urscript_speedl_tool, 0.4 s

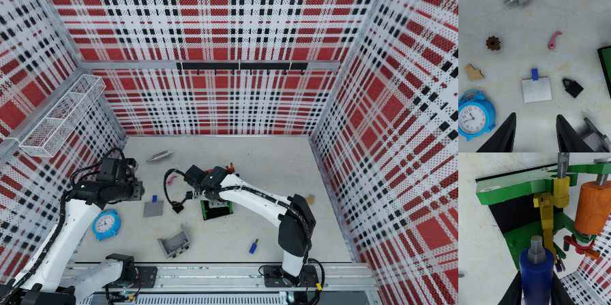R -34 712 385, 9 90 43, -10 -42 90, 28. L -353 676 380, 0 86 51, 100 0 0, 43. Camera 879, 0 76 65, 100 0 0

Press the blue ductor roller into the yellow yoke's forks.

speedl(in_tool([0.017, -0.004, 0.024, -0.02, 0.04, -0.16]), a=5) # right
rq_move(255) # right
speedl(in_tool([0.000, 0.000, 0.000, 0.00, 0.00, 0.00]), a=5) # left
rq_move(141) # left
